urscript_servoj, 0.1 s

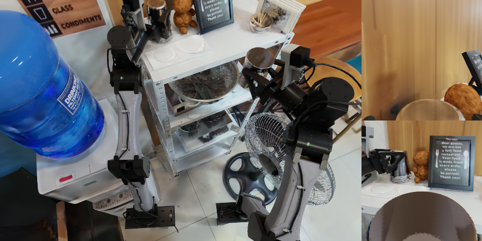R joints -21 66 101 -29 -54 4, 290 -158 65, 83 55 7, 55 -83 0, 63. L joints -2 108 134 -5 25 -9, 514 104 100, 84 -45 30, -47 -88 0, 91. Camera -83 47 458, 50 0 -87, -5 -100 -2
servoj([-0.3616, 1.1590, 1.7703, -0.5043, -0.9400, 0.0687]) # right
rq_move(81) # right
servoj([-0.0340, 1.8909, 2.3391, -0.0894, 0.4286, -0.1593]) # left
rq_move(2) # left

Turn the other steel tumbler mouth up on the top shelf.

rq_move(195) # right
servoj([-0.0534, 1.9152, 2.3761, -0.0962, 0.3992, -0.1481]) # left
rq_move(0) # left
